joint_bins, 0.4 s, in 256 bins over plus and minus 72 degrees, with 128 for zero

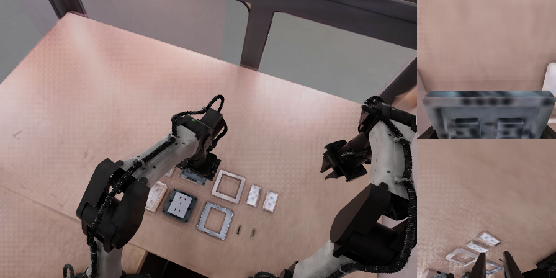R joints -26 107 93 -85 -8 41, 293 -344 127, -9 19 -98, -92 -39 0, 18. L joints -33 116 89 -61 0 -12, 324 19 48, 1 -1 -100, -37 -93 1, 82. Camera 21 -5 839, 46 -1 -89, 2 -100 2

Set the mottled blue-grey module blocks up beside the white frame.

128 128 128 128 128 128 48 128 128 127 128 128 128 187
